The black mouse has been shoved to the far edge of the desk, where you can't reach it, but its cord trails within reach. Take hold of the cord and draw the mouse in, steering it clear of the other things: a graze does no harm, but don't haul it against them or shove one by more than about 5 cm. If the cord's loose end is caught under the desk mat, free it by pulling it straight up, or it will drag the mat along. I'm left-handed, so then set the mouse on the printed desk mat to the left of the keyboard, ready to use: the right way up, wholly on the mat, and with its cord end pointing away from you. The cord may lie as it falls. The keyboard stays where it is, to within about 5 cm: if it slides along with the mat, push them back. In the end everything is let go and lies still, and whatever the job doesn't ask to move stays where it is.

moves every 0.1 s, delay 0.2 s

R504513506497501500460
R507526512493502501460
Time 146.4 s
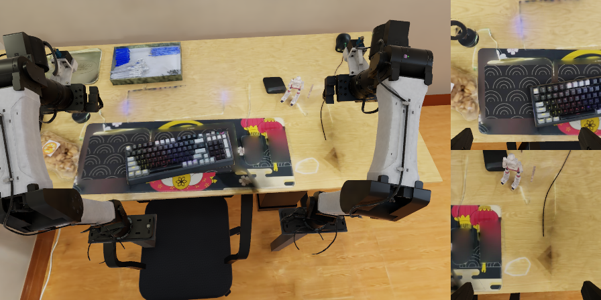C563 R575638363499589546600500502095 L399639355496589546600501505094

R507528512493502501465
R510532515492503500485
R512532516493503500492
R513534517492504500500
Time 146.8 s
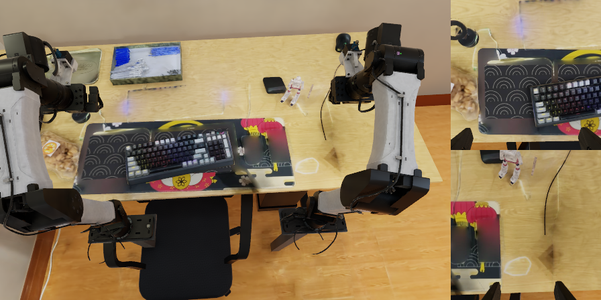C563 R576647366498592538600501501041 L399639355496589546600501505094

R514539519491504500500
R514540519490504500500
R514538517491504500500
R515538517491505500500
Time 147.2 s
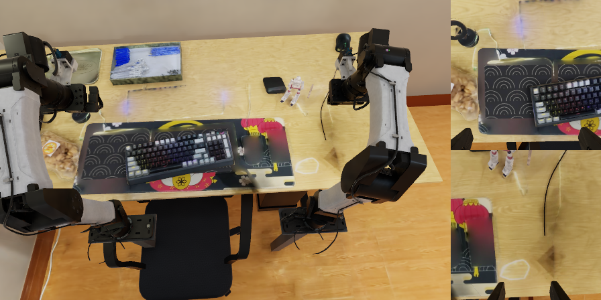C563 R579659372498596529600502499040 L399639355496589546600501505094

R514539516490505500500
R514539516490505500500
R514540515489504500500
R514539515489505500500
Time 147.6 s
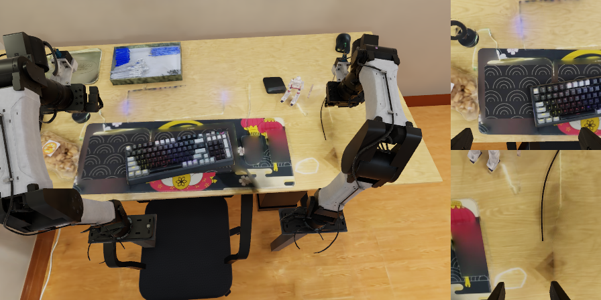C563 R583672377499598519600502495040 L399639355496589546600501505094

R514536515490505500500
R514534517492504499500
R513531516494503499500
R512527513495503499500
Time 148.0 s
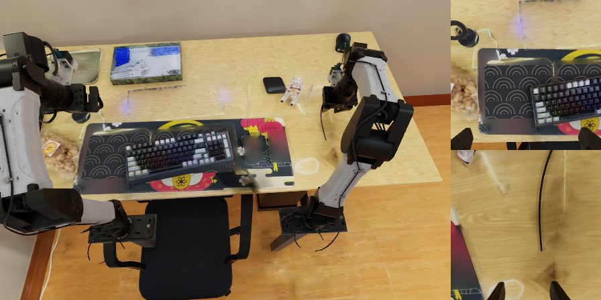C563 R586686382498600507600502491040 L399639355496589546600501505094

R511522511496503499500
R510517509497503499500
R508514507497502499500
R507512505497502499500
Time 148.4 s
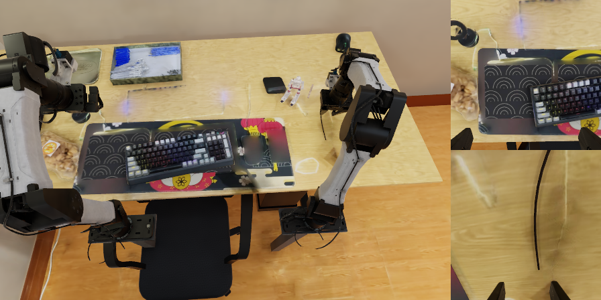C563 R588695386499600502599502489040 L399639355496589546600501505094

R506510503497502500500
R506509502497502500500
R506508501497502500500
R505508502497501500500
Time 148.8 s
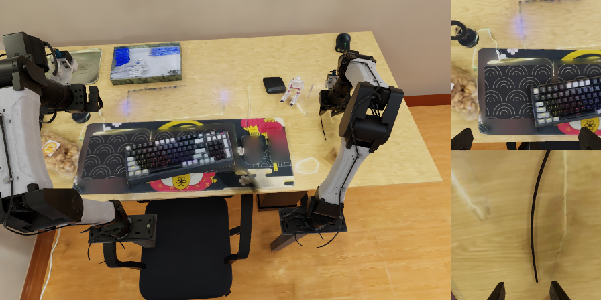C563 R589699388499600501599501489040 L399639355496589546600501505094

R505509501497501500500
R504506500
R504504499
R503501498
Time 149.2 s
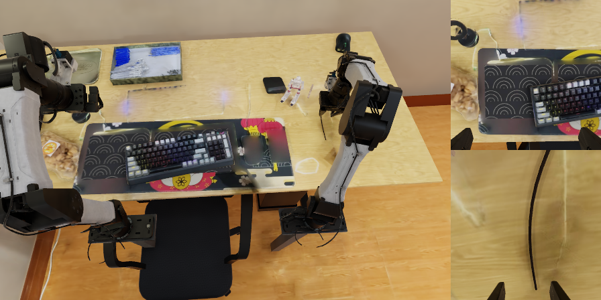C563 R590701389499600500599501488040 L399639355496589546600501505094

R503501498
R503501498
R503501498
R503501498
R503501497
R503501497
R502501496
R502501496
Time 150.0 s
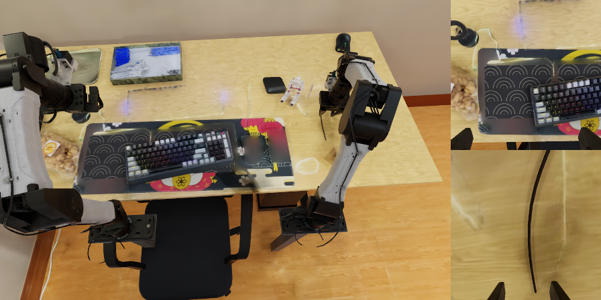C563 R591701390499600501599501488040 L399639355496589546600501505094

R502501496
R502501496
R501501496
R501501496
R501501496
R501500496
R501500496
R501513495497500500494
R501524494497500500494
R501531494496500500500
R501531492496500500500
R501527495
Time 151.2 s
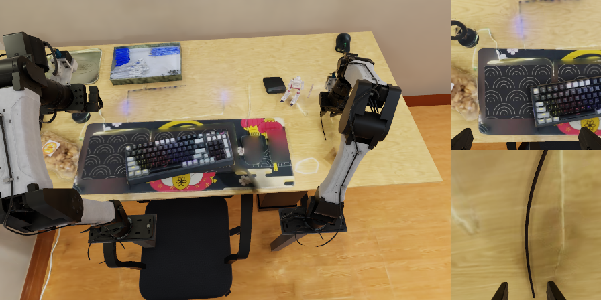C563 R591706389499600499599501488035 L399639355496589546600501505094

R501517496
R501515497
R501515496
R500516494
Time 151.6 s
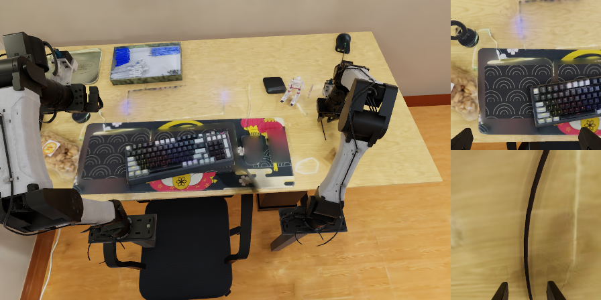C563 R591711389500600499599500488035 L399639355496589546600501505094

R500514493
R500513493
R500513494
R499514493
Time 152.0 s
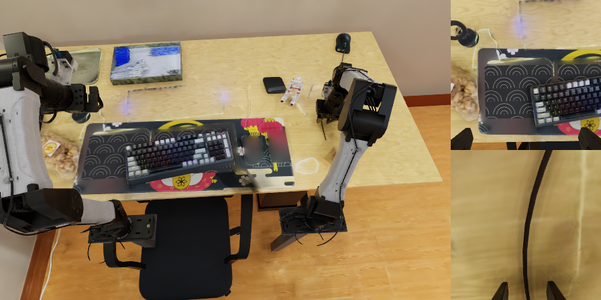C563 R591714390500600500599500488035 L399639355496589546600501505094

R499515492497500501500
R499513491497500501500
R499513491496500501500
R499513491496500501500
